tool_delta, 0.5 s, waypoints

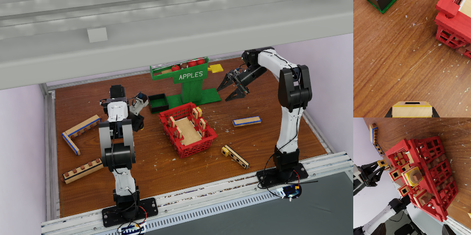R 210 974 1019, -77 59 -25, 63 75 -17, 59. L -143 1051 912, 32 85 42, 84 -5 -54, 30. Camera 1164, 1 74 67, 100 -1 0

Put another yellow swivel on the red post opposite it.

R499501499499498445501 L532554505468518539470
